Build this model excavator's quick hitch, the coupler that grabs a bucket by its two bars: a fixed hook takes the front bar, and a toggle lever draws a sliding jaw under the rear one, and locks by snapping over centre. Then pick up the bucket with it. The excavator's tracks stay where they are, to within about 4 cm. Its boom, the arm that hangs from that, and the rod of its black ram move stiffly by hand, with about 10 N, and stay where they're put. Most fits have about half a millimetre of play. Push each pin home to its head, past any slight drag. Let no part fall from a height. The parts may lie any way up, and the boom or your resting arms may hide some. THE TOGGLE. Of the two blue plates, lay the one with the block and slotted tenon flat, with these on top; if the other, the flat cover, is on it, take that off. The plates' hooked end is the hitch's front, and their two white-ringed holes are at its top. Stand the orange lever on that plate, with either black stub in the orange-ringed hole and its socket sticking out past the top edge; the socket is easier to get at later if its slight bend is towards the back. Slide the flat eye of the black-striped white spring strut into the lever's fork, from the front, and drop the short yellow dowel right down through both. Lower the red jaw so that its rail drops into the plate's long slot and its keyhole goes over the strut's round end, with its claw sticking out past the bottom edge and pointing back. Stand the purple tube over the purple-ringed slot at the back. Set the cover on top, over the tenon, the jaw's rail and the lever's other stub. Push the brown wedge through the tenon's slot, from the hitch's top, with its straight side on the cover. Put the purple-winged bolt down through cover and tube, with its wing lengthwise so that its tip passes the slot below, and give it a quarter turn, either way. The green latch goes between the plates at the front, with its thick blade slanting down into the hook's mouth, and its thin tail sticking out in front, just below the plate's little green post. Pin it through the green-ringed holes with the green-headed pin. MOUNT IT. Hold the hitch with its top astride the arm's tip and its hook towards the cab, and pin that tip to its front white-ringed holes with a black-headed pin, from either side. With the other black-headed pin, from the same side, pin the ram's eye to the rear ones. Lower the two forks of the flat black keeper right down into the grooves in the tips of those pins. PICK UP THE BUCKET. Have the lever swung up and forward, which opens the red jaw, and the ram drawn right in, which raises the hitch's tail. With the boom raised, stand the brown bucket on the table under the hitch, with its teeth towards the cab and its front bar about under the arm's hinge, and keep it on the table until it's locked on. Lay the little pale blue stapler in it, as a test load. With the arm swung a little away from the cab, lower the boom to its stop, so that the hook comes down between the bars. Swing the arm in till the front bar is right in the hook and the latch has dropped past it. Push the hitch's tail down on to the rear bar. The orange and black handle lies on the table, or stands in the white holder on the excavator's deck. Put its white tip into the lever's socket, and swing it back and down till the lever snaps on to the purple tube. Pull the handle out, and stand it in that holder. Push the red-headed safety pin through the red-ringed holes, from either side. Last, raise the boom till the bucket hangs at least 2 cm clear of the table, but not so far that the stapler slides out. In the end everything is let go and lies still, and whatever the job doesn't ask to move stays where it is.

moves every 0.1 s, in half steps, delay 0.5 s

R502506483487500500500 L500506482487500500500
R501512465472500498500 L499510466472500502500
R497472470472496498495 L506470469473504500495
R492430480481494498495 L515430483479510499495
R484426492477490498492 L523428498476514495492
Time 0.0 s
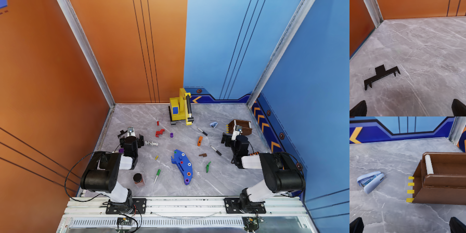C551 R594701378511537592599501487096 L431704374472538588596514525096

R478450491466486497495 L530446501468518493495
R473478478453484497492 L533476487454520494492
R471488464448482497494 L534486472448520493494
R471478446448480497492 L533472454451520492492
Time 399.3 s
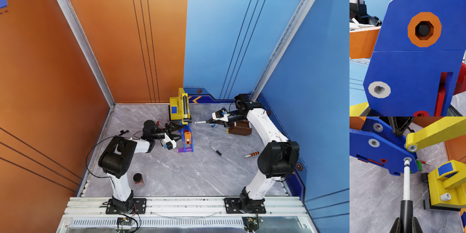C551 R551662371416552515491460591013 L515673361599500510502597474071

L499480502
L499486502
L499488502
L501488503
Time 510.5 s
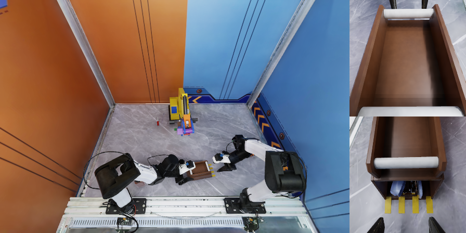C551 R562710325432572485482503598050 L527715318582555517520500402078

R481426626532516516495 L460474552504408491490
R481416626533514518500 L456474554504406491490
R473406620533512520495 L459474558506406492490
R467402611533508520500 L462476561511406492490
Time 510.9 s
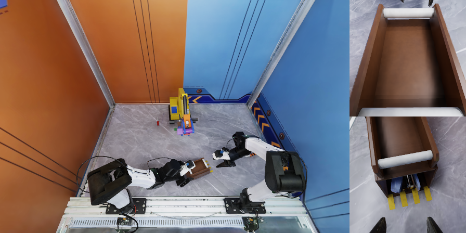C551 R561706332430571492484496599045 L525713318573559534542500409078

R450396594530504521500 L465478559512408493490
R438392583529498523500 L463480553512410494490
R421392564526492524500 L464478552513412495490
R415392552525488523500 L462478551512414497490
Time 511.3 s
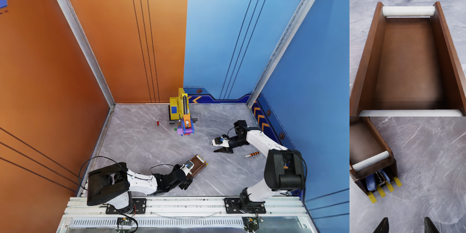C551 R559694350425566509492478597039 L522713319557561555569500428078

R422406538521488521500 L465478550514420498490
R431416529520490518500 L468476549516426499490
R450442520515492514500 L481476553517442497490
R463458518514494509500 L494474559517454497490
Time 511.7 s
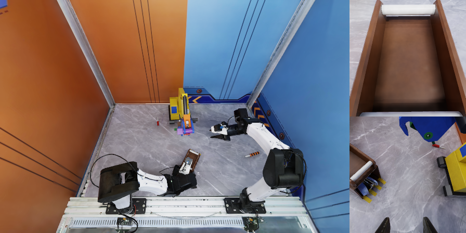C551 R552678364420556519496463593037 L521714325532561572591501459078

R476474517510498507500 L491474573517468497490
R482482518509498504500 L486474584519478498490
R486488515507500503500 L480476588518486500490
R488488516508500502500 L484478588517492502490
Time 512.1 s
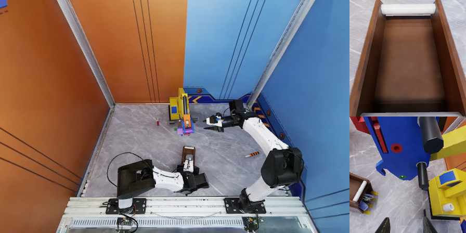C551 R542664368414547518494454589037 L522714330506561579600502491078

R489490514508500502500 L487480583516494499490
R487490514508500502500 L486484575514494498490
R489490513508500502500 L488492552513494500490
R494494513506500501500 L491498533511494501490
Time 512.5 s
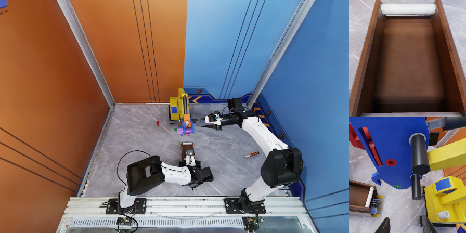C551 R539661368412545518494453588037 L523715337496560580600500505078

R497496510 L493498519511496501490
R500498504 L492498516508496502490
L493498514508496502490
L491498514506496501490
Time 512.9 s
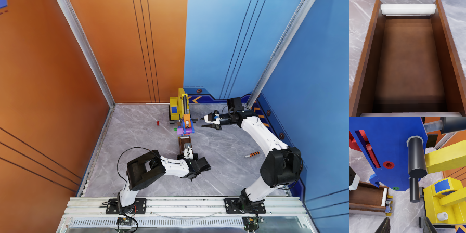C551 R538660369412544518494452587037 L520715349493558581600500508078

L491498514506496501490
L491498514506496501490
L492498512506496501490
L491498509504496500490
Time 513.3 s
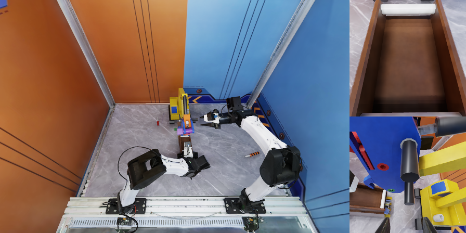C551 R537660370412543519494450586037 L520715351493557582600500508078

L490498506
L492498503
L493498501
L496498500
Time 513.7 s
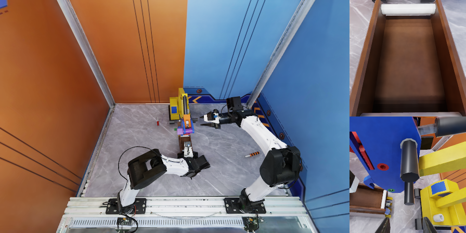C551 R537660370412543519494450586037 L520715351493556582600500508078

L496498500
L496498498
L496498500
L496498498
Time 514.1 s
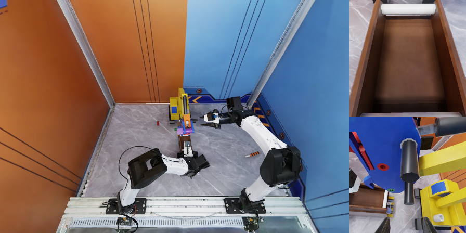C551 R537660370412543519494450586037 L520715352492555583600500509078

hold
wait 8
L505488504510498498490
L507480508521496497490
L507482503532496498490
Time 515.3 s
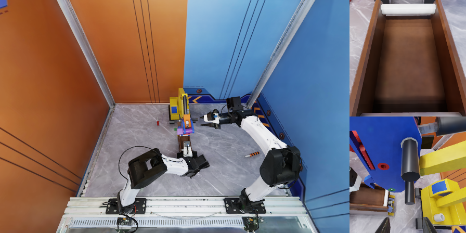C551 R538660370412543519494450587037 L519715353491555583599500510078

L512484499538498498490
L516484499541498498490
L521486497540500499490
L521486497537500498490
L521484497535500497490
L518492495527502500490
L514502494519504502490
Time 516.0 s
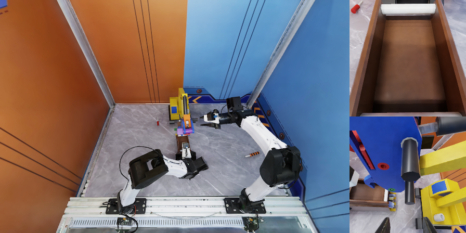C551 R538660370412543519494450586037 L517715353489546588599500513078

L515500496513504502490
L515498496509502500490
L515498496506502501490
L514498498
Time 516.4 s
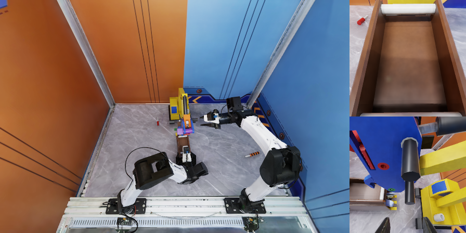C551 R538660370412543519494450586037 L517715352488534593599500513078

L514498498
L515498496
L514498498
L514498498
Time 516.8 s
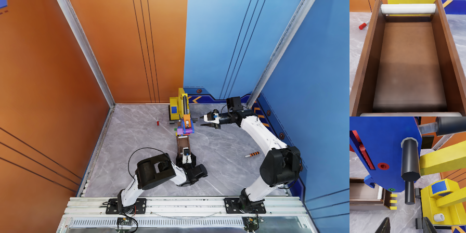C551 R538660370412543519494450586037 L517716351488527596599500512078

L514498498
L512498499
L512498499
L509498500
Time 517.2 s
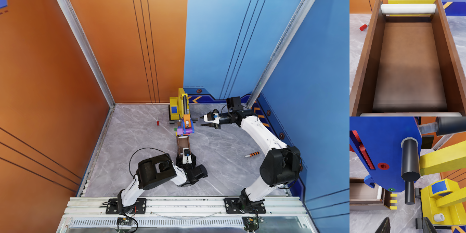C551 R538660370412543519494450586037 L517716351487525596599501513078

L508498502
L504498502
hold
hold
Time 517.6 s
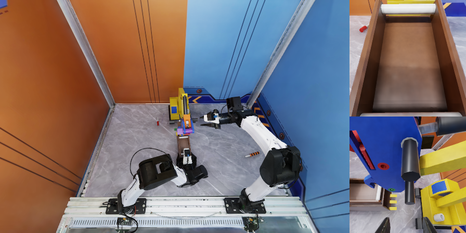C551 R538660370412543519494450586037 L518716351488524596599502512078

hold
L497506501491502500490
L494512499484502501490
L496510500479502501490
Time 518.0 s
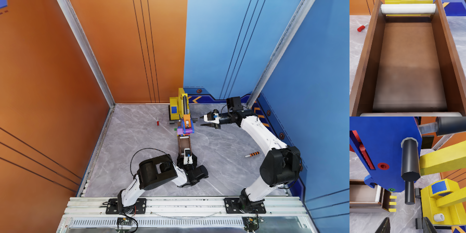C551 R538660370412543519494450586037 L519716351489525596599501511078

L496508498475504501490
L496508498471504500490
L492508498471504500490
L492508498470504499490
L490508497469504500490
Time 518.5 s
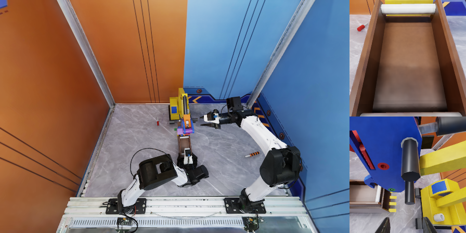C551 R538660370412543519494450586037 L519716351488526596599501512078

L491508496469504500490
L491508496469502500490
L491506496469502500490
L491506496468502498490
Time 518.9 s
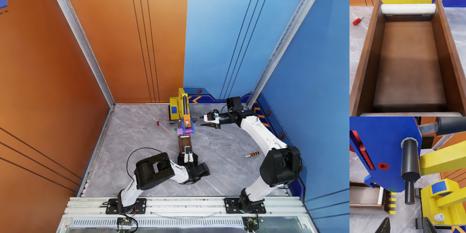C551 R538660370412543519494450586037 L520715351489535593599501511078

L492502498475502497490
L493496501480500495490
L492496498486500498490
L493496497490500497490
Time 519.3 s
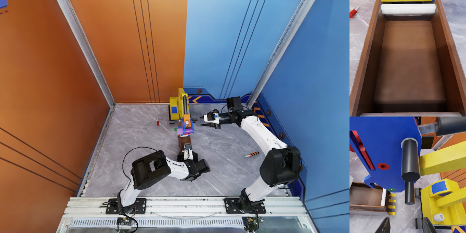C551 R538660370412543519494450586037 L520715352490545589599501510078

L493498497492500498490
L493498497495500497490
L493496497495500497490
L493496497495500497490
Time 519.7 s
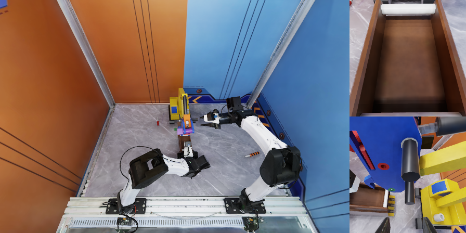C551 R538660370412543519494450586037 L520715353491553584599501510078

L493498497
L493498497
L492498498
L493498501
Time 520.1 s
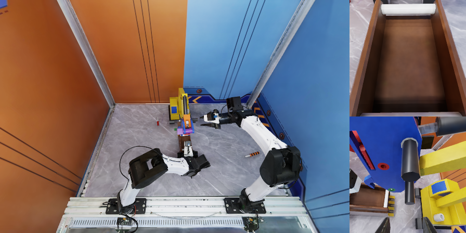C551 R538660370412543519494450586037 L520715353491555583599501510078

L493498501
L493498501
L493498501
L495498502
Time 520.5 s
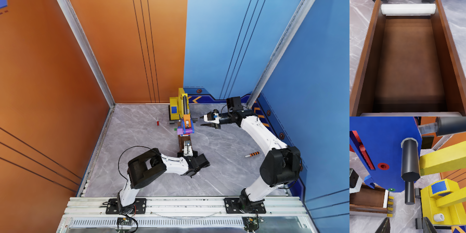C551 R538660370412543519494450586037 L520715352492558581600500509078

L496498503
L496498503
L496498503
L496498503
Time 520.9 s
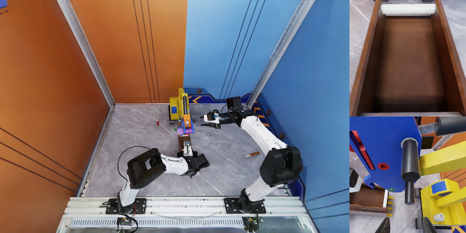C551 R538660370412543519494450586037 L520715352493558581600500509078

L498498504
L498498504
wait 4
R492500507502500501500
R486502515504502502500 L498498504
R468508520506500501500 L496498503
R455516525 L496498503
R453526524500500500500 L497498501
R456536528 L497498501
R468542525494502499500 L496498500
R475540519494502499500 L496498500
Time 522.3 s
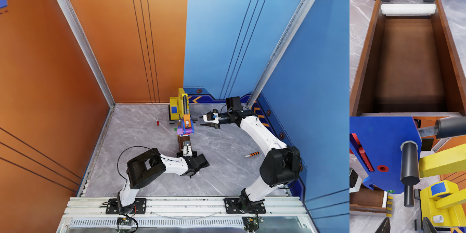C551 R536659370411543519494449586037 L519715352492558581600500510078

R486534515494504499463 L496498500498502499518
R493532514495504497463 L498498499497502501518
R498532514493504497485 L499498497497504501517
R499532515493504497500 L504502495496506500500
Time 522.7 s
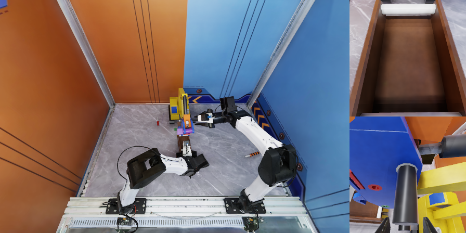C551 R529659371411541518492446584037 L518715352491557582599500510078

R499532515493504497500 L508506493494506499500
R500532513493504497500 L510506494494506499500
R500532513493504497500 L510508494494506499500
R511546532496512489500 L503506484494504499500
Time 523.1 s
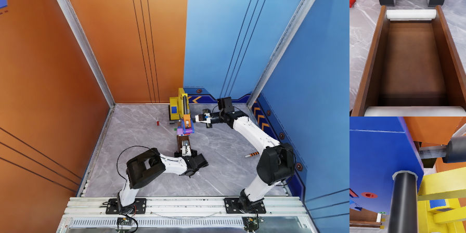C551 R526660371410541517491445583000 L517714353490555583599501512095

R523560549499520484500 L499506475494500499500
R536568559500528478500 L499500460
R545576564500534471500 L500500449
R559590581500540467500 L505498447496500498500
